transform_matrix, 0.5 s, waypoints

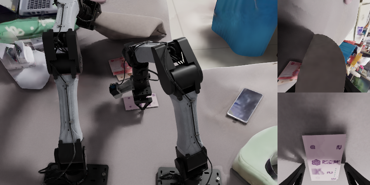R 316 -13 17, 0 -1 -100, 98 21 -1, 83. L 596 179 183, 60 -34 -73, 68 -27 68, 60. Camera -373 -36 871, 65 3 -76, 4 -100 0
right matrix: -0.206 0.978 -0.003 0.316 0.978 0.206 -0.013 -0.013 -0.012 -0.006 -1.000 0.017; gripper: 0.083
left matrix: 0.427 0.678 0.598 0.596 0.902 -0.269 -0.339 0.179 -0.069 0.684 -0.727 0.183; gripper: 0.060

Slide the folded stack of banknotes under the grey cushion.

right matrix: -0.206 0.978 -0.006 0.315 0.978 0.206 -0.010 -0.013 -0.009 -0.008 -1.000 0.009; gripper: 0.059
left matrix: 0.419 0.696 0.583 0.595 0.905 -0.266 -0.333 0.179 -0.077 0.667 -0.741 0.181; gripper: 0.035
